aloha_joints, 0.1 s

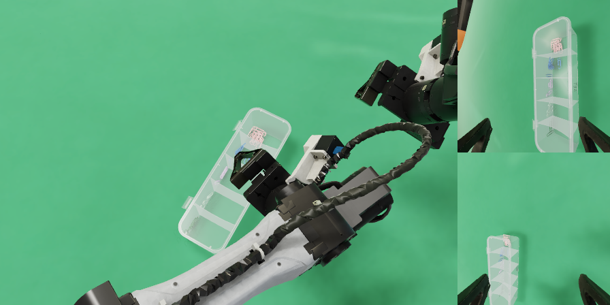R joints -8 97 91 -61 -14 27, 395 -246 202, 41 19 -89, -45 -81 -38, 92. L joints -59 110 91 -59 -48 -10, 312 -46 163, 71 27 -65, -40 -61 -69, 93. Camera 65 18 807, 41 -3 -91, -6 -100 0
[-1.029, 1.920, 1.581, -1.035, -0.843, -0.175, 1.00, -0.139, 1.689, 1.587, -1.068, -0.247, 0.468, 0.99]

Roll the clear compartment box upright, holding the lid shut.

done
